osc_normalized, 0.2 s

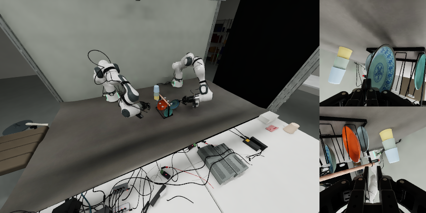R 525 -162 191, -63 67 -39, -78 -57 28, 17. L 535 219 129, -59 -72 -37, 81 -52 -27, 5. Camera 1357 -377 828, -73 30 -62, 39 92 0

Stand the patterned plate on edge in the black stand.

[0.000, 0.000, 0.000, 0.000, 0.000, 0.000, 0.62, 0.025, -0.071, -0.002, 0.000, 0.000, 0.000, 1.00]
